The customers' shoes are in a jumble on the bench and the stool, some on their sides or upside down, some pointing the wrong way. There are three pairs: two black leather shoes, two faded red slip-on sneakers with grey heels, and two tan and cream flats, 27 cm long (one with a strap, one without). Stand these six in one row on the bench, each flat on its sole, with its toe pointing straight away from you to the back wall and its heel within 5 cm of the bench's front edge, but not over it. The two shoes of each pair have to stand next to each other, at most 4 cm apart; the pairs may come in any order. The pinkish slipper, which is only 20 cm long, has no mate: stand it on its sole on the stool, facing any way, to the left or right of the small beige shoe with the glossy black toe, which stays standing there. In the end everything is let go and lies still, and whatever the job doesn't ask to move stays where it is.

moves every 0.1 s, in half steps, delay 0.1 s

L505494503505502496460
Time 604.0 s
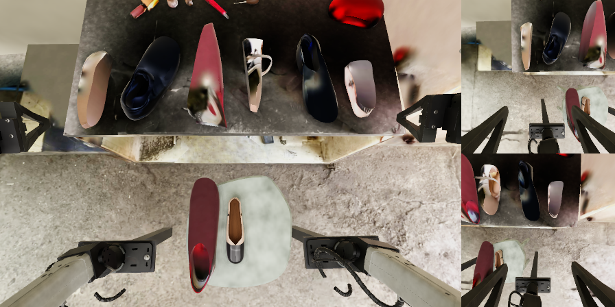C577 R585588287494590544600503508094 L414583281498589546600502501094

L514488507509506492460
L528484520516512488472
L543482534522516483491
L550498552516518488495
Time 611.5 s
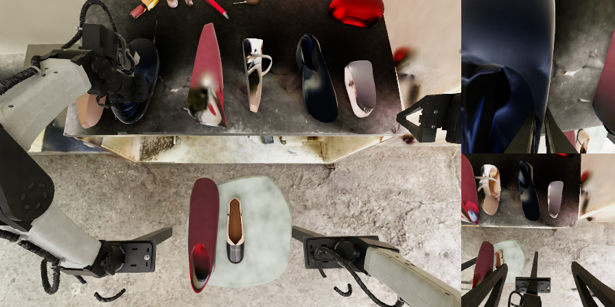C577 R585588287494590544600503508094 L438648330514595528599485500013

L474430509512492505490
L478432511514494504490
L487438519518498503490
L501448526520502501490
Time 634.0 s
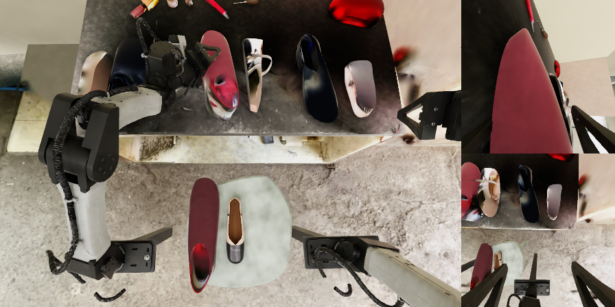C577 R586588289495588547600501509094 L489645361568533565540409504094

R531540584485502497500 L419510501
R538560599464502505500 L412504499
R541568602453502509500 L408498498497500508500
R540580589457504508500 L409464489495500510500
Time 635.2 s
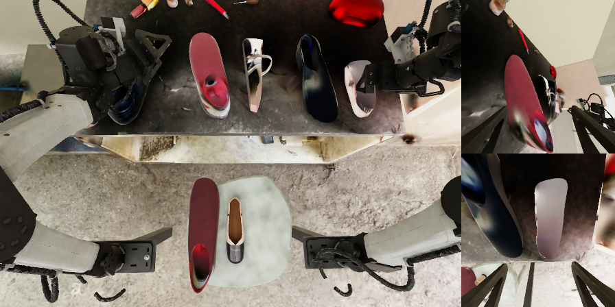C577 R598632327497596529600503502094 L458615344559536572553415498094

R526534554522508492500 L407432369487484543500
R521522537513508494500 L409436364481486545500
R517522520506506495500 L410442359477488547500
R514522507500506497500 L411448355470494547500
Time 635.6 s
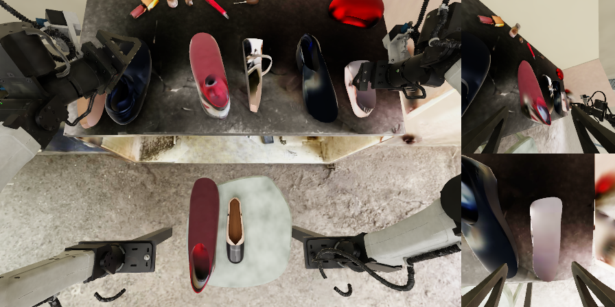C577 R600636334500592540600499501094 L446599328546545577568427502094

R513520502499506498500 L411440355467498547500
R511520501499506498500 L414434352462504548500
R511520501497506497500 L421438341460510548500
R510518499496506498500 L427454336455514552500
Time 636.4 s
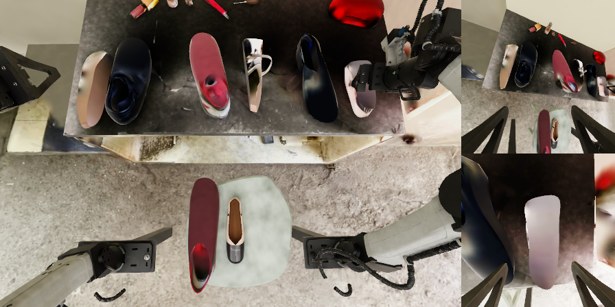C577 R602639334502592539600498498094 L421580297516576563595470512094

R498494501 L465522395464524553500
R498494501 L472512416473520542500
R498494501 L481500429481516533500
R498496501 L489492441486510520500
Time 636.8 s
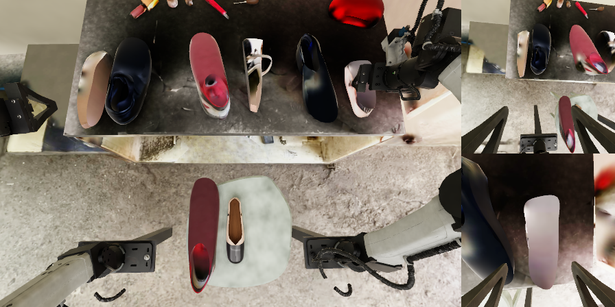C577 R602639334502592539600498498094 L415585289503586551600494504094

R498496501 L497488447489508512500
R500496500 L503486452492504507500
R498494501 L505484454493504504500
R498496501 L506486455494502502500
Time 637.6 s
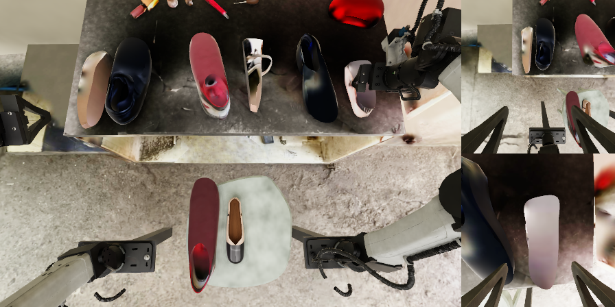C577 R602639334502592539600498498094 L414583284498588548600502501094

R500496500 L504506486493500498500
R500496500 L502508496
R498496501 L500504500
R498496501 L500502503
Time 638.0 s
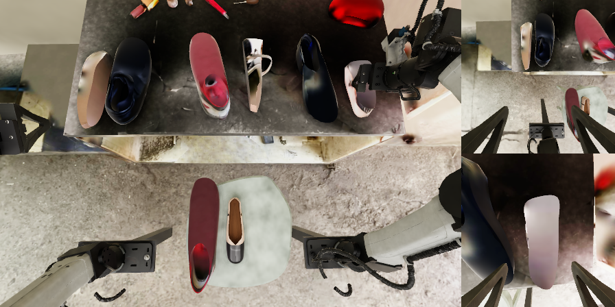C577 R602639334502592539600498498094 L415583281498589546600501501094

R498496501 L500502506
R500496500 L500502506
L500502506
L500502506
L500502506
L500502506
L500502506
L498500504
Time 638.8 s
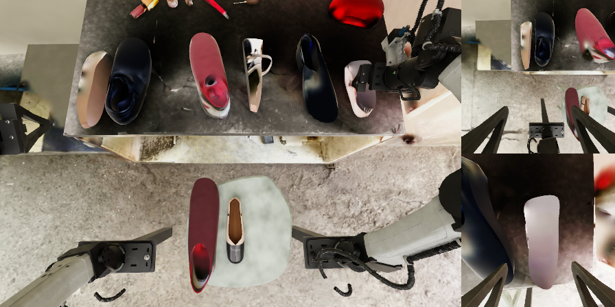C577 R602639334502592539600498498094 L415584281499589545600501501094

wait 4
R503512503
R505526506
R510554512
R514582517
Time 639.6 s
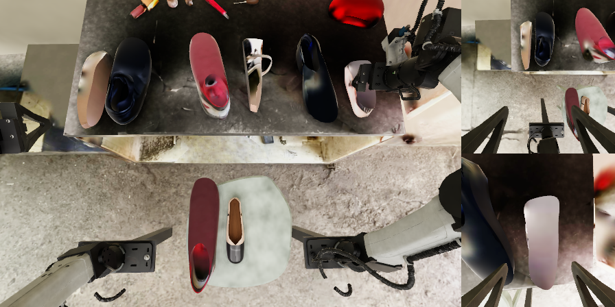C577 R602639335503592540600498498094 L415584281499589545600501501094

R515600514
R509614508494500502500
R504602505494498502500
R501584504
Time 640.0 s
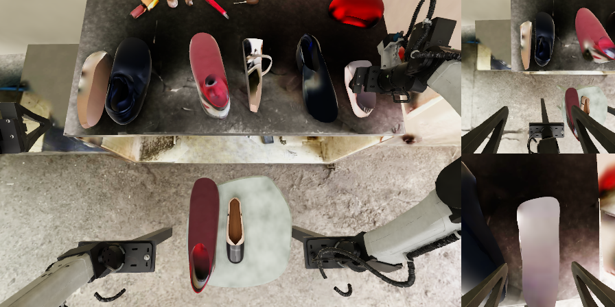C577 R604647338503591541600498497094 L415584281499589545600501501094

R503562503
R502552499
R501548492494498502500
R501550489491498502500
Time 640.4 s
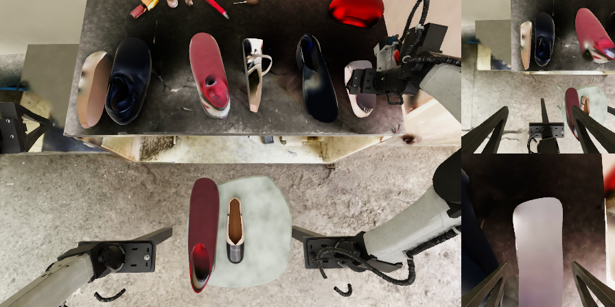C577 R604650340504590543600497497094 L415584281499589545600501501094

R500550487491498502460
R498550486491498502460
R498546486491498502463
R498542486491498502474
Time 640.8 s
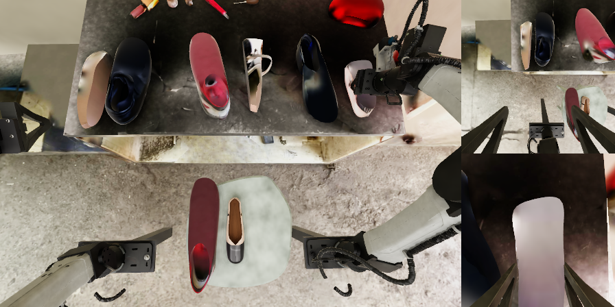C577 R604651340503590543600498497064 L415584281499589545600501501094

R498540486491498502475
R498542486493498501475
R498530486493498501490
R498518486493498501490
R498490486491498502490
R498462486492498499490
R497446484491498505490
R497432484495500510490
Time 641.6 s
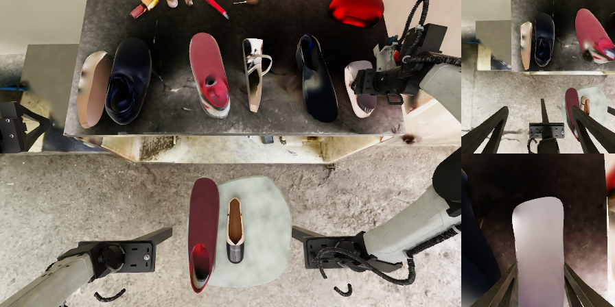C577 R604650339503591542600498497064 L415584281498589546600501501094

R497436487501500510490
R494444487502500511490
R488448489504498510490
R487446498507498508490
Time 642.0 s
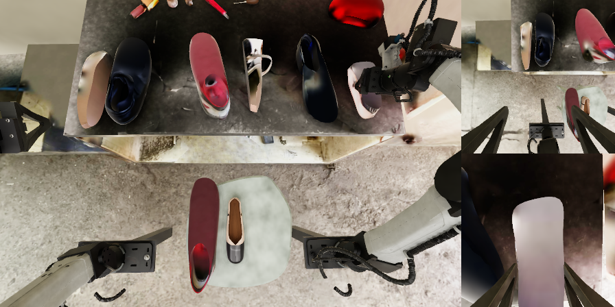C577 R605648337501593538600501496063 L415584281498589546600501501094

R489444502510498505490
R491442505510498505490
R491442505511498504490
R491442505510498502490
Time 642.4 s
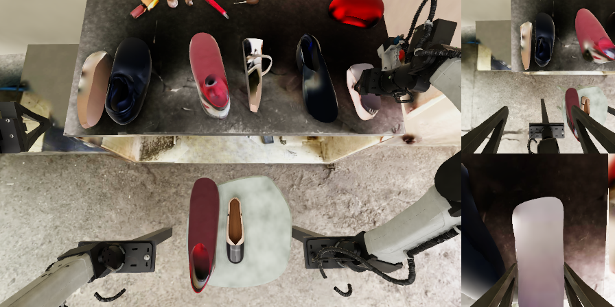C577 R605648336499593537600502496063 L415584281498589546600501501094

R494446505510498502490
R495462507507500502490
R497486503
R497508497
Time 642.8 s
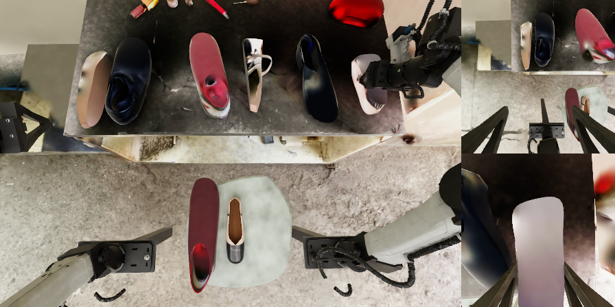C577 R604639338498591542600503497063 L415584281498589546600501501094

R499514496
R500514497
R502512499
R500512500
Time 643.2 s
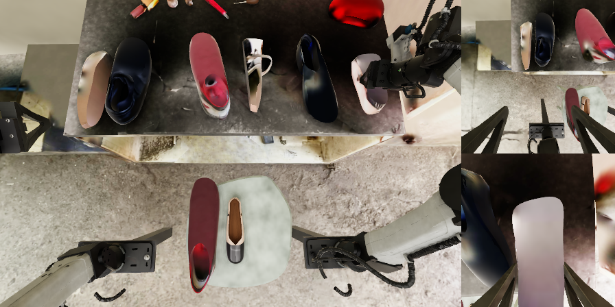C577 R604639337498591542600504497063 L415584281498589546600501501094

R500512500
R500512500
R500510500
R500510500
R500510500
R500510500
R500510500
R500510500
R500510500
R500508500
R500504500
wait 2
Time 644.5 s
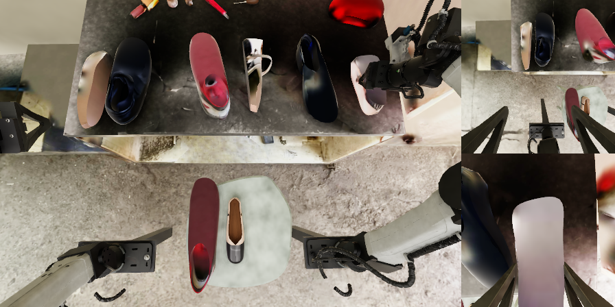C577 R604640337498591541600504497063 L415584281498589546600501501094

hold
R499500498500506503490
R496500498497512505490
R492500494496528514490
R487500491493542522490
R484496482498548531490
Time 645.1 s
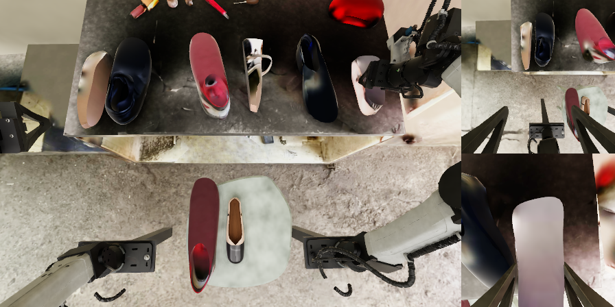C577 R603641337498591541599507489063 L415584281498589546600501501094

R482494473503548540490
R479490463522536550490
R480472462541526557490
R492438472570516556490
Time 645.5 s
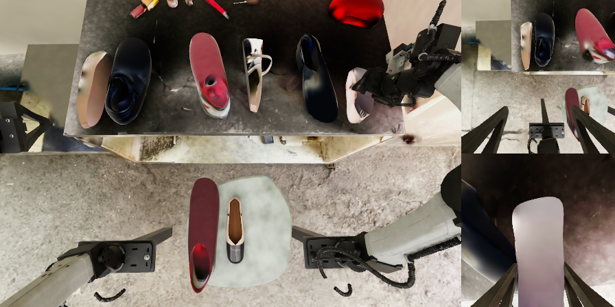C577 R600647331489591539591525467063 L415584281498589546600501501094

R494418487586508553490
R489420494593496549490
R486416502599488544490
R487412506598482534490
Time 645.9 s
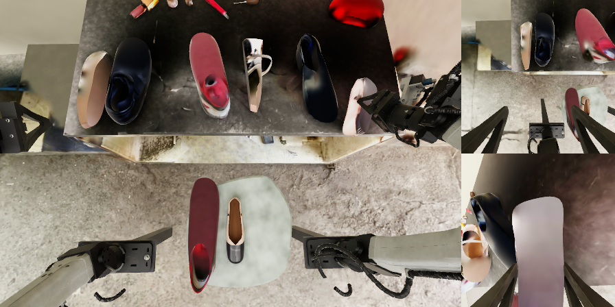C577 R600646321471571564575558468063 L415584281498589546600501501094

R487406503595478524490
R485404505583478516490
R489408502567480511490
R492420507539492514490
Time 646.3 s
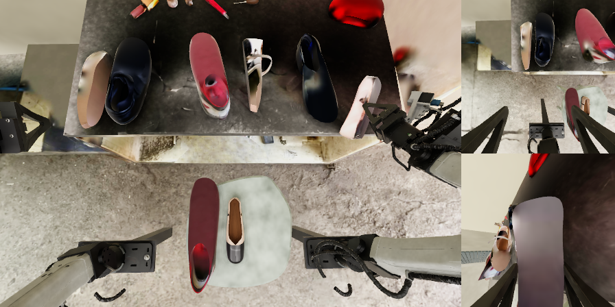C577 R599642318461541582563577492063 L415584281498589546600501501094

R500438503513504518490
R501460502489514520490
R504468502476522521490
R508484503478522514490
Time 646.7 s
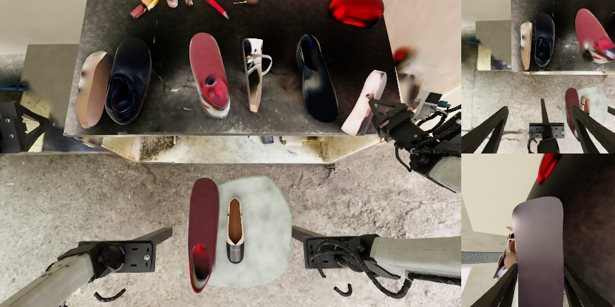C577 R599638318459534585554584492063 L415584281498589546600501501094

R514498507482520507490
R509508508491512502490
R505512509500506497490
R502506509
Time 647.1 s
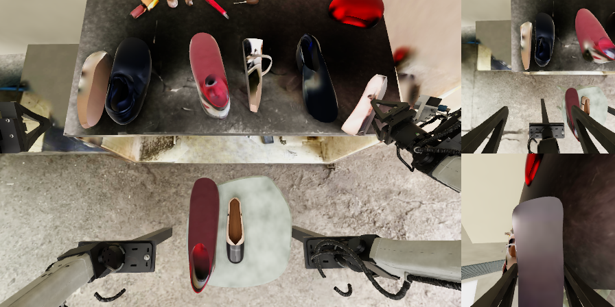C577 R601639318465541584547586478063 L415584281498589546600501501094

R499502508505500493490
R499492508508500493490
R499488508508498493490
R498488507508498493490
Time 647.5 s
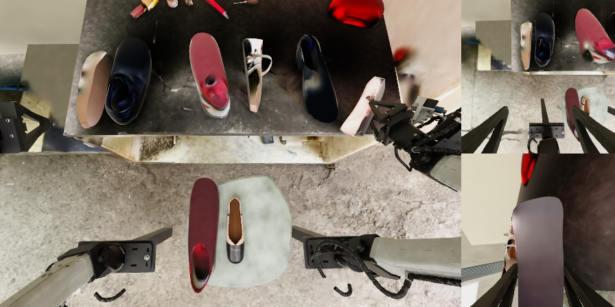C577 R601641318465542584546586476063 L415584281498589546600501501094

R498490507508498493490
R498490507508500493490
R498492504506500495490
hold
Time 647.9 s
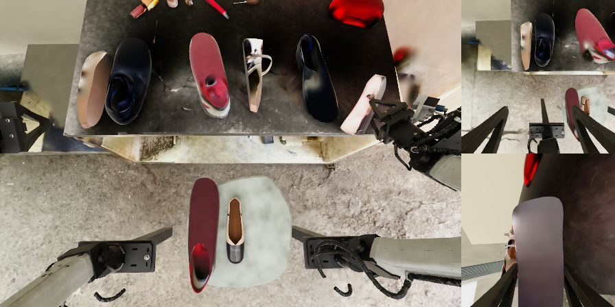C577 R601640319465540585547586478063 L415584281498589546600501501094

hold
hold
hold
hold
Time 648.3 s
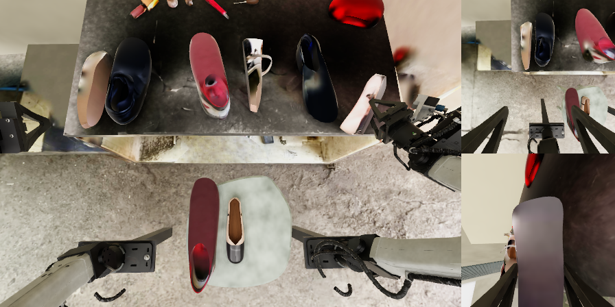C577 R601640319466540585548585479063 L415584281498589546600501501094

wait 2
R503512497499498496490
R506526495498498491490
R506534492498498489490
R508542491498496489490
R508538493498496491490
R507526496499498493490
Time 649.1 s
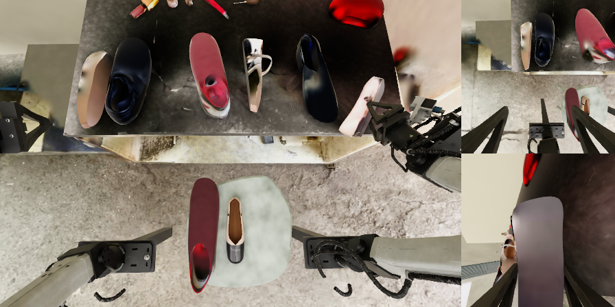C577 R601643318466541584551584479063 L415584281498589546600501501094

R504516499500498494490
R504512499
R506512498
R506514498499498496521
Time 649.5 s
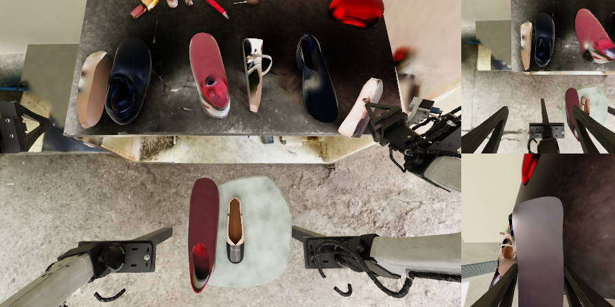C577 R601644318466542584552583480063 L415584281498589546600501501094

R503514497499498498521
R503510497499500498518
R502506499
R502504499
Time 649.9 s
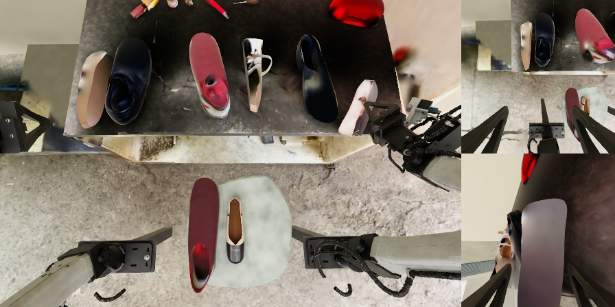C577 R601645318466542584554582481083 L415584281498589546600501501094

R503504497
R513504491
R525504483
R537500476
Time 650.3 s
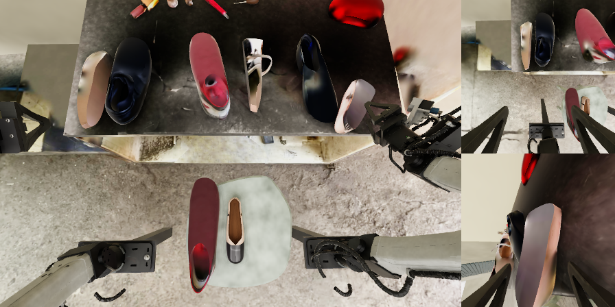C577 R603645318468542585554582480083 L415584281498589546600501501094

R538498470497496505500
R524478476495492507500
R511456485497492508500
R496446493503486503500
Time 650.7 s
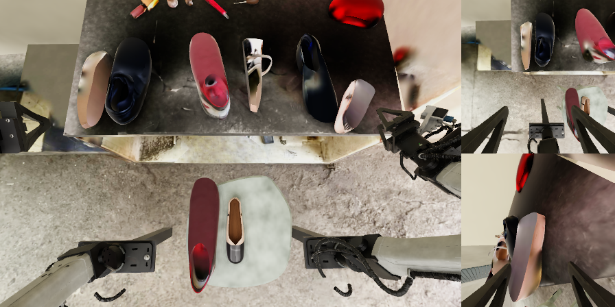C577 R611646314471544585554581477083 L415584281498589546600501501094

R491438492511484498500
R487446498527476479500
R484456503537470463500
R484464509539466448500
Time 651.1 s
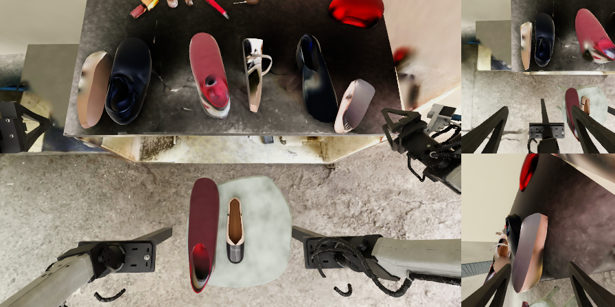C577 R612643313469542585559579483083 L415584281498589546600501501094

R485472513539464438500
R489472518520466440500
R490474519501470443500
R494470521468480454500
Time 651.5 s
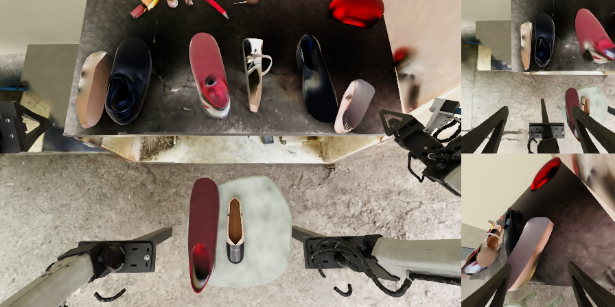C577 R612642313468540586580560502083 L415584281498589546600501501094

R494464521442490460500
R488462510421502470500
R481474490405512479500
R475494471393522487500
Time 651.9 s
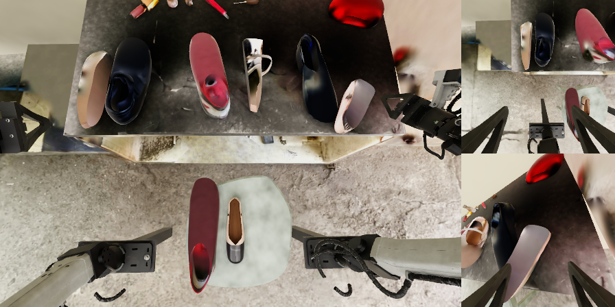C577 R614636322474562574591541497083 L415584281498589546600501501094

R474512461385530489500
R475534450380534490500
R476536436379536488500
R480524428392534485488
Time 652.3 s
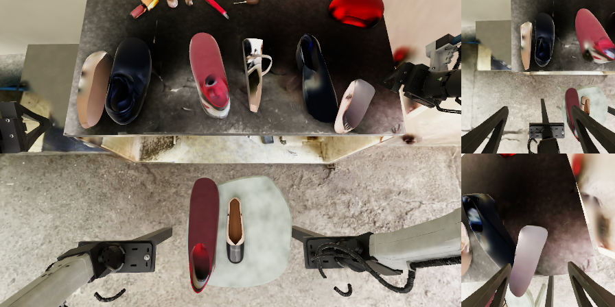C577 R612633329487589543594525476083 L415584281498589546600501501094

R483508425403532483488
R482484421426530488493
R481464424444528493500
R477472425459522501500
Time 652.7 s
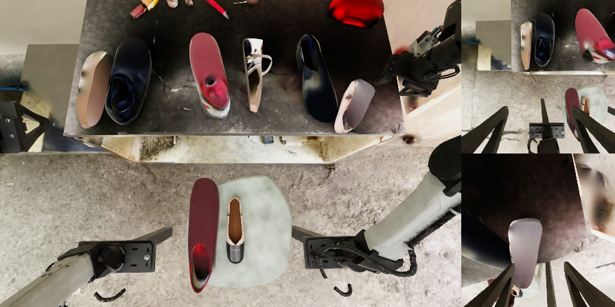C577 R610634329497599512592508461072 L415584281498589546600501501094

R479488436468516506500
R478516445474510507500
R482528455478508506500
R483526459480508504500
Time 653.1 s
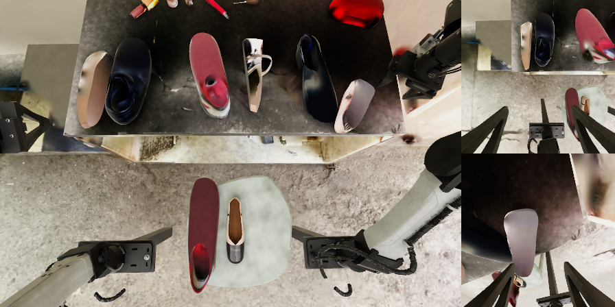C577 R609633324496600504590505456072 L415584281498589546600501501094

R488506474489508502500
R490492482493508501500
R490492482493506501500
R489492481492506499500
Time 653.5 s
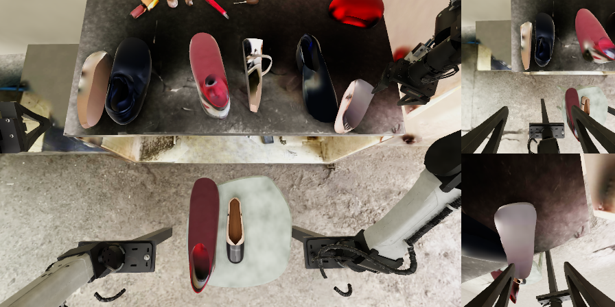C577 R609636323495600500589504456072 L415584281498589546600501501094

R489492481492506499500
R490492479492506499500
R490492479493504501500
R491492481493502501500
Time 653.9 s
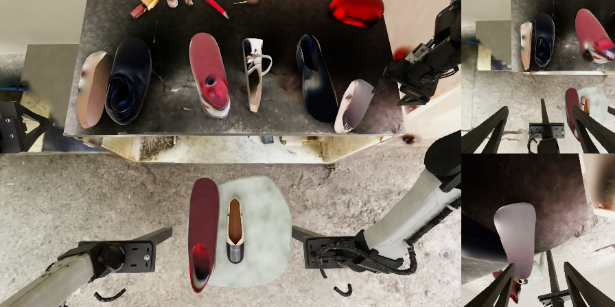C577 R609636322495600500588504453072 L415584281498589546600501501094

R494492484494500500500
R496490490
R499490496
R500490497
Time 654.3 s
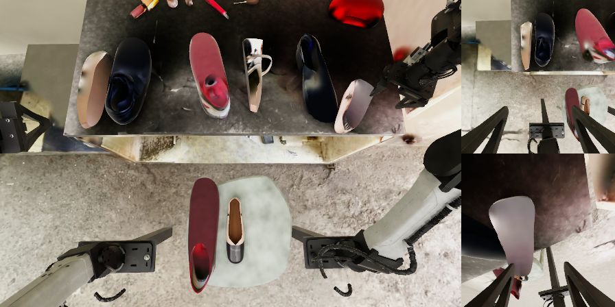C577 R607637320495600496588503452072 L415584281498589546600501501094

R502490499
R501490502
R501492502
hold
